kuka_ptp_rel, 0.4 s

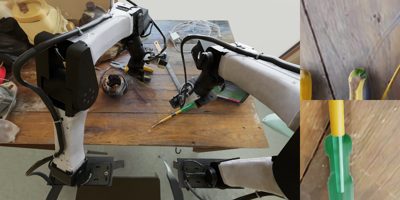R joints 10 94 61 -59 -1 -108, 265 -177 54, -2 2 -100, 88 48 -1, 48. L joints -23 132 114 -72 14 82, 402 18 52, -8 -22 -97, -97 26 2, 88. Camera 54 -14 559, 38 1 -92, 2 -100 -1

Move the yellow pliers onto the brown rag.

R: PTP_REL {A1 0.04, A2 0.05, A3 -0.17, A4 -0.12, A5 -0.24, A6 -0.13}
L: PTP_REL {A1 0.91, A2 3.02, A3 5.61, A4 -3.51, A5 -7.38, A6 1.79}
L: GRIP(82.1)
